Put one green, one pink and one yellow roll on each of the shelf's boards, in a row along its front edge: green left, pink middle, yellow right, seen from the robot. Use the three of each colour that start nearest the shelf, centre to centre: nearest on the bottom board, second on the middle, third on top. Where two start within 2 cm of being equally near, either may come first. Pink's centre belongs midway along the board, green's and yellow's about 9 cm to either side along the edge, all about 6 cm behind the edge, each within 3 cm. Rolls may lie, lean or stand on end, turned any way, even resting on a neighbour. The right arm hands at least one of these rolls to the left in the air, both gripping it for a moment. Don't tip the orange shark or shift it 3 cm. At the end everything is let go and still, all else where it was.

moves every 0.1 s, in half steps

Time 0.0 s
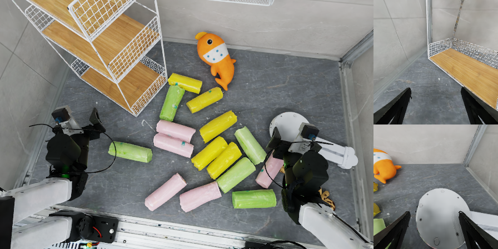C572 R588662300524539589597499474088 L414661319482528594598496520088

L508522491486502500494
L515544481472504499494
L527548472462508499500
L539542468460512500500
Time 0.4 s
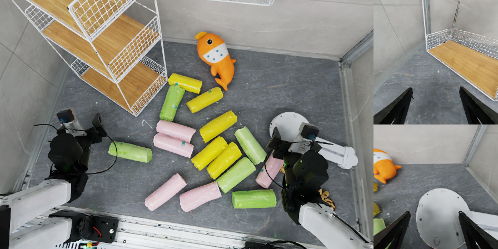C572 R588662300524539589597499474088 L417665316484539591598498518082

L556526465458516499500
L565520459455518500500
L579508451456522502500
L586500444456522505500
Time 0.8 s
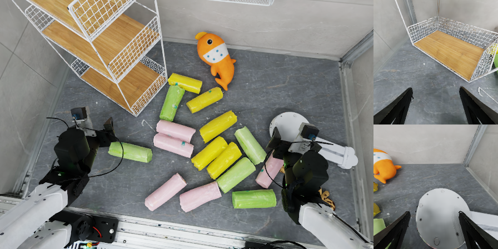C572 R588662300524539589597499474088 L430663312497552585600499504082

L604484439462528507500
L614470438468530505500
L621466449471532505500
L622468462472530506500
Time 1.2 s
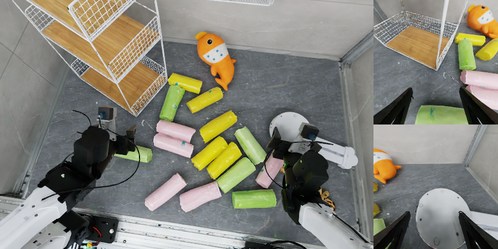C572 R588662300524539589597499474088 L450657305514561578599499483082

L609488487468524508500
L598506504464520512500
L577524524461512513500
L568530535460508514500
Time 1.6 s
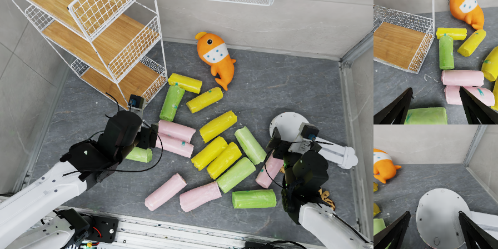C572 R588662300524539589597499474088 L470655308521574564595500470082

L559534538464506512500
L553534539466506512500
L545534541471504508500
L543534544476502508500
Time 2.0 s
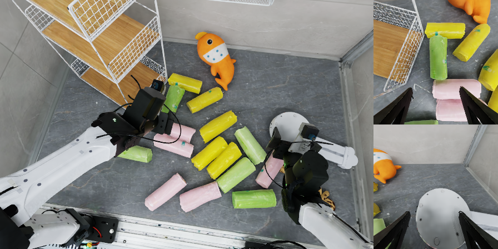C572 R588662300524539589597499474088 L480659316519583552594499466082

L532534539484500506500
L518534535490498505500
L502524518493498503500
L496512509
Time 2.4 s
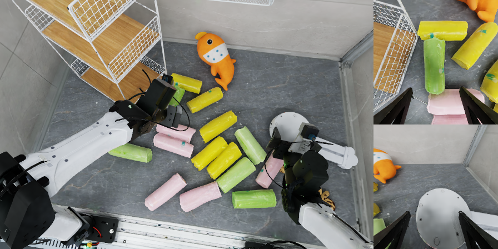C572 R588662300524539589597499474088 L485665322518586547594499466082

L496502507
L497500505
L497500505
L497500505
L497500505
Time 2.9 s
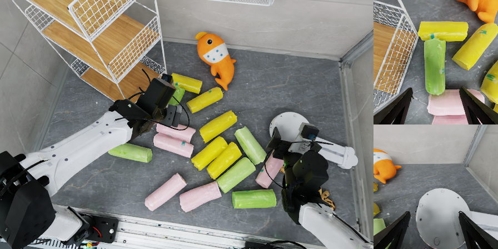C572 R588662300524539589597499474088 L485664322518586547594499466082

L496502502
L497506501
L497504498
hold
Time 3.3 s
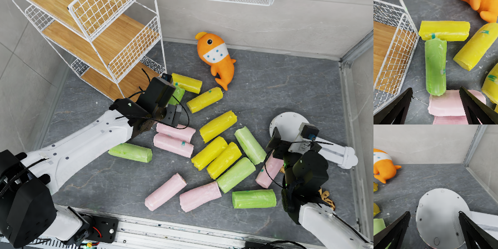C572 R588662300524539589597499474088 L485665322517587547594499466082

hold
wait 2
L503518507500496500500
L506538513500494500500
L507552519
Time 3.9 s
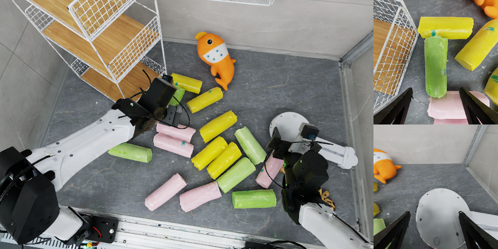C572 R588662300524539589597499474088 L485668323516588545594500467082

L508556522
L506546523504496498500
L505540522507496497500
L504536517504498498500
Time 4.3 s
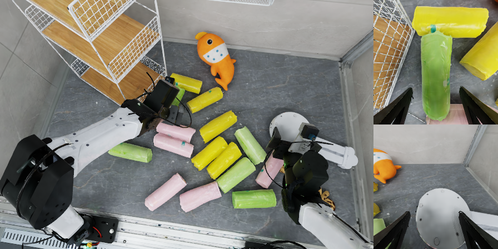C572 R588662300524539589597499474088 L486675326516588545595499468082

L501532513
L500526507503498499495
L499522502503498499495
L498516499503500499490
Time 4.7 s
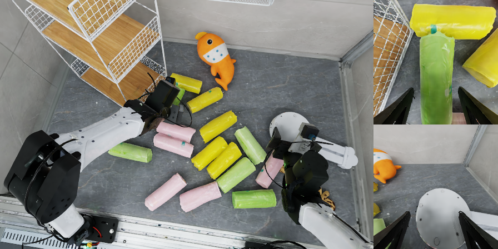C572 R588662300524539589597499474088 L486678327516587546595499469078

L498514496502500501490
L496514495502500501490
L496514495500500500490
L496514495500500500490
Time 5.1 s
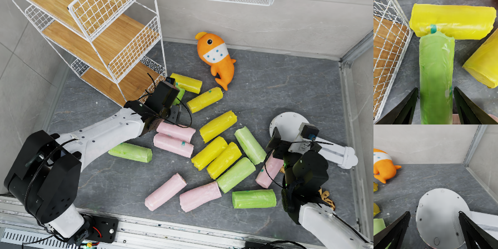C572 R588662300524539589597499474088 L486678327516587547595499469060

L496510495499500502490
L504484498502500501490
L508460498502500501490
L520428494502500501490
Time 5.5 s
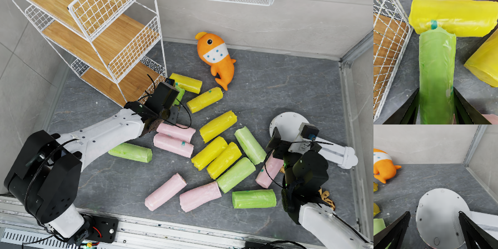C572 R588662300524539589597499474088 L486678327516588546595499469051

L532394492502498501490
L541382491504498498490
L544382488505498496495
L521412485504498498495
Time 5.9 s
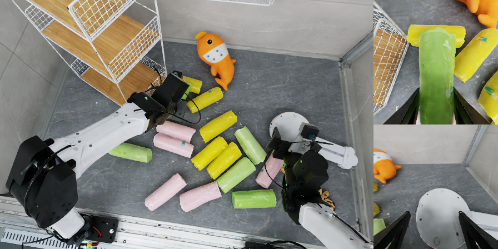C572 R588662300524539589597499474088 L493667326517587546595499468050

L503440488502496501495
L494458491502496501505
L495458497
L502454501507498497500
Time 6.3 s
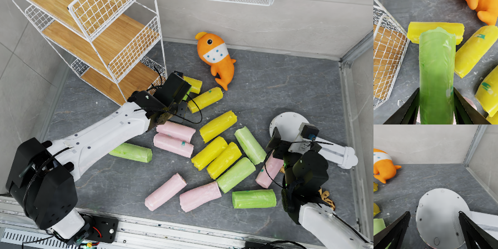C572 R588662300524539589597499474088 L492667324514589543595500469051

L504452505508498495500
L506454506508498495500
L507464504508500495500
L504482500
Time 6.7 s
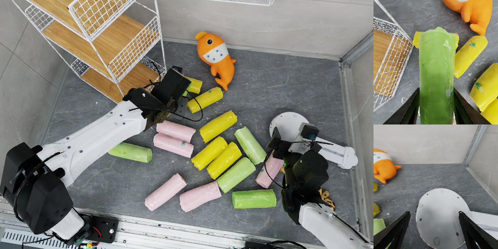C572 R588662300524539589597499474088 L493660325516587547595499470051

hold
L499510497
L498510499
L498510499
L498510499
L498510499
L498510499
L498510499
L498510499
L498508499
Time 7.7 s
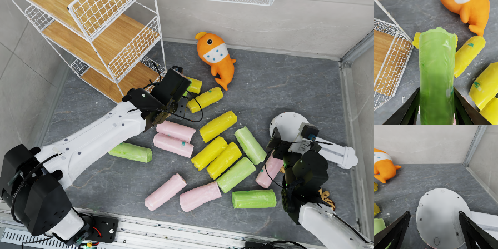C572 R588662300524539589597499474088 L493660325516587547595499469051

L500506500
L502504501
L502504501
L502504501
L502504501
L502504501
L500504500
hold
L500504500
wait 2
L493500486500504500507
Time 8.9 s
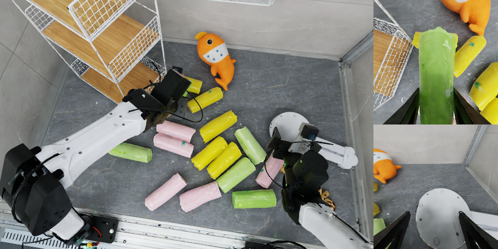C572 R588662300524539589597499474088 L493661325516587547595499469051

L484494473501510498500
L462486445500514500500
L451460425502520497500
L432438406504524493500
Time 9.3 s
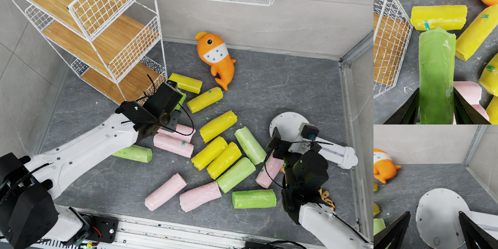C572 R588662300524539589597499474088 L485665314515590541593502464051

L418436395504526493500
L400450385500528496500
L390464383497528501500
L381474390494528501500
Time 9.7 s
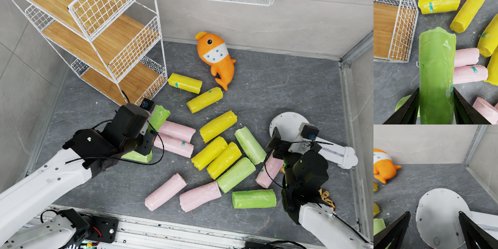C572 R588662300524539589597499474088 L468658297522589541588500453051

L379478396494528501500
L389480426498524499500
L402482449502520497500
L414486485508514495500
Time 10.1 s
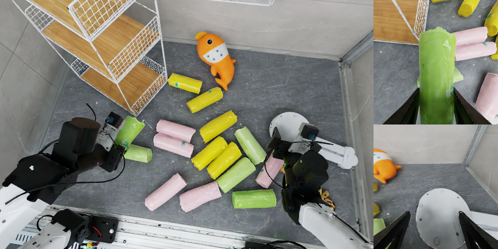C572 R588662300524539589597499474088 L448654288524587542587500450051

L420490513510510495500
L421492549515504495500
L421490578519500496500
L415492609523498494500
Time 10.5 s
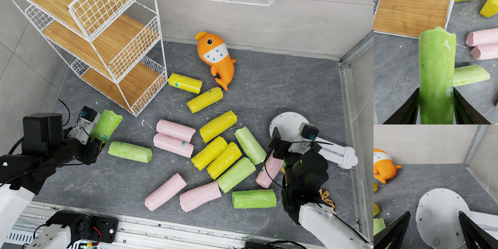C572 R588662300524539589597499474088 L431657295521586546590501457051

L410490632528496494500
L411480652536500492500
L417468665543504492500
L430466671547510490500
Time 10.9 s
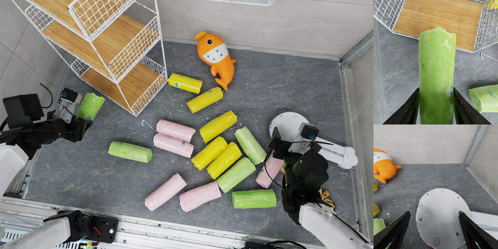C572 R588662300524539589597499474088 L415663315519583552593501464051

L438470670548516488500
L454478663542516487500
L463484653536514488500
L491486639527508491500
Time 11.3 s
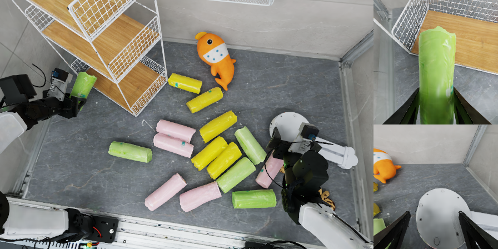C572 R588662300524539589597499474088 L405668337524576560593500463051

L510484625519504493500
L527484610515504495500
L539488602513504494500
L537496583512504496500
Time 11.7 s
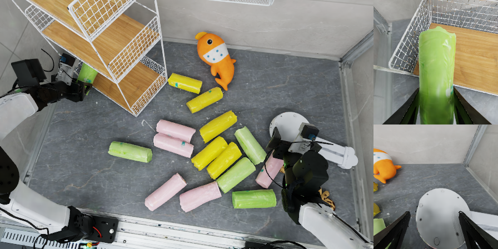C572 R588662300524539589597499474088 L407670352527573563592500461051

L529504569509502497500
L520506554508500498500
L516502549508500498500
L513496542508502498500
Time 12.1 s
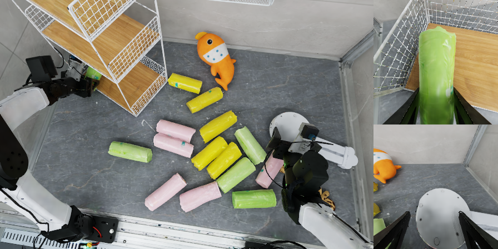C572 R588662300524539589597499474088 L411675359527573563592500460051

L514496538507502497500
L513498525505502496514
L513502513
L512500508502502497495
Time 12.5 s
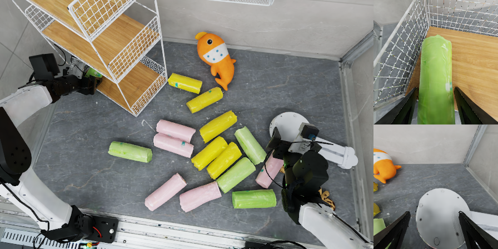C572 R588662300524539589597499474088 L412676362527572564592501460061

L509494508502502497494
L507494507501502498518
L508494505501502498521
L508494505501502498509
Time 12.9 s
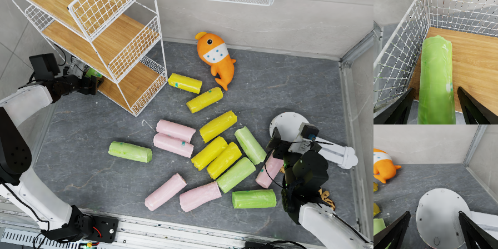C572 R588662300524539589597499474088 L412676362527572564592501460076

L508494505
L506494506
L504494505
L502494504
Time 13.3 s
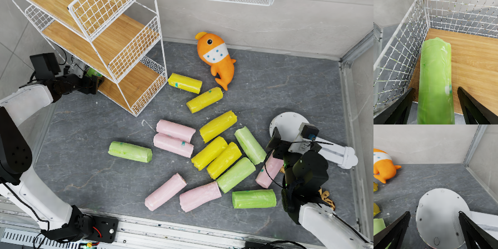C572 R588662300524539589597499474088 L413676363528571564591501459076

L503496502
hold
L504500498
L505502496
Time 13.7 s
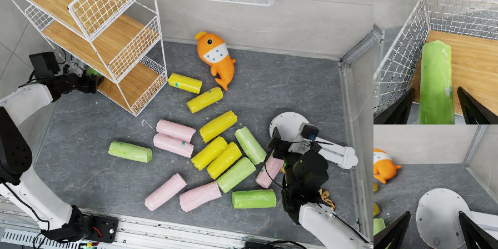C572 R588662300524539589597499474088 L413675364528571565591501459076

L503504495
L502504497
L500504496
L500504496
L499504497
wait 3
L496496483498502499500
L492490468
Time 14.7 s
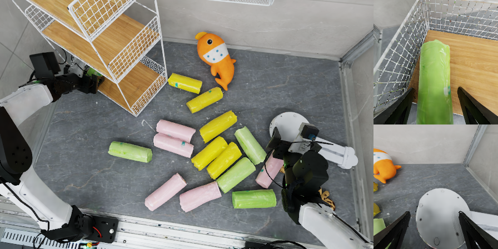C572 R588662300524539589597499474088 L413675363529571564591500459076

L484480447498504499500
L477460433500506500500
L465434422506506502500
L461424417508508503500
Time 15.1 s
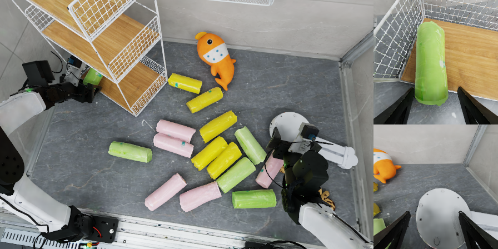C572 R588662300524539589597499474088 L411676353531574560591496458076

L485436409506518502500
L511452405503530502500
L551458392500548500500
L577458381499562497500
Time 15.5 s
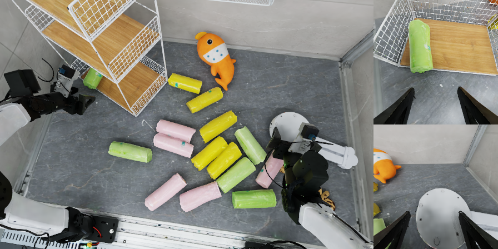C572 R588662300524539589597499474088 L412668338539573556584496446076

L598448370499574497500
L611442362500582496500
L617440359500586496500
L624444356500588496500
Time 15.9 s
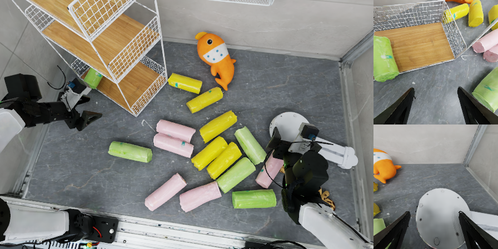C572 R588662300524539589597499474088 L427660321557573537558496419076

L617448359502586497500
L610448364507586497500
L594456377510584495500
L580464387513582491500
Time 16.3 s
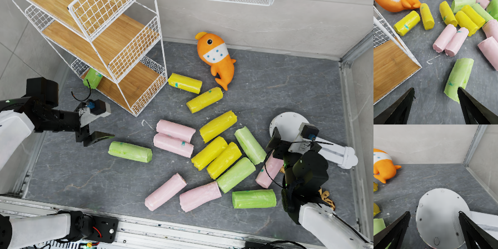C572 R588662300524539589597499474088 L444656303568572511518498402076

L555482404513574487500
L536494418515570484500
L519516438504552483500
L510534452493538486500
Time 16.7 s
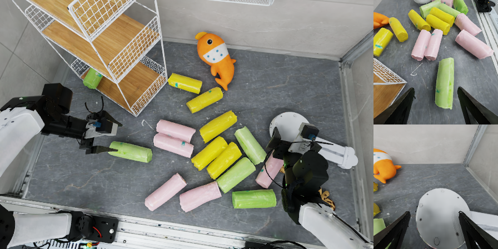C572 R588662300524539589597499474088 L449658294572569493487502401076

L505538463491526487500
L505536467495520490500
L505518470497514491500
L505504477498508492500
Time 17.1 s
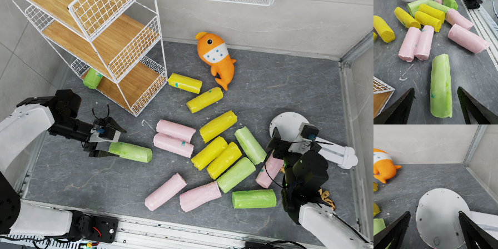C572 R588662300524539589597499474088 L449664291573567484478500402076

L504494483500504493500
L504492486499502494500
L504492483496502495500
L504492483496500495500
